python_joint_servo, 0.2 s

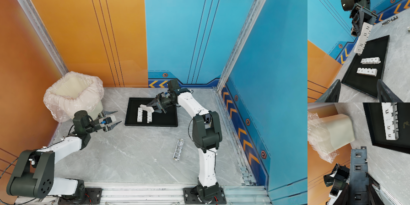R joints 16 120 102 -44 -59 50, 420 -35 179, 0 88 -47, -31 -45 -84, 31. L joints -5 81 33 33 51 48, 348 143 186, 54 -82 -17, -73 -36 -59, 58. Camera -122 -57 871, 64 0 -77, 0 -100 0
right.servo_j([0.277, 2.090, 1.773, -0.769, -1.023, 0.872])
right.gripper.move(0.031)
left.servo_j([-0.095, 1.414, 0.572, 0.579, 0.883, 0.838])
left.gripper.move(0.058)

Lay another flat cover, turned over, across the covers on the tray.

right.servo_j([0.269, 2.158, 1.851, -0.847, -1.021, 0.649])
right.gripper.move(0.024)
left.servo_j([0.040, 1.330, 0.589, 0.185, 0.964, 0.987])
left.gripper.move(0.059)
